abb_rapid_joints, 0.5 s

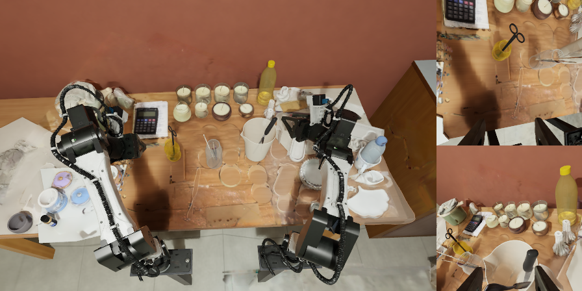R joints -23 76 60 -12 -55 0, 383 -232 297, 79 56 -26, 45 -81 -38, 49. L joints 24 81 102 -90 27 16, 274 256 325, 48 -28 -83, -4 -95 30, 49. Camera -139 13 1000, 52 0 -85, -4 -100 -2
T_ROB_R: MoveAbsJ [-22.8,75.6,59.7,-11.7,-55.4,-0.2], vmax, fine, tool0;
T_ROB_R: g_MoveTo 49.1;
T_ROB_L: MoveAbsJ [23.8,80.5,101.5,-89.5,27.0,16.2], vmax, fine, tool0;
T_ROB_L: g_MoveTo 48.9;

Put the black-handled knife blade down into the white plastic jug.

Stop;
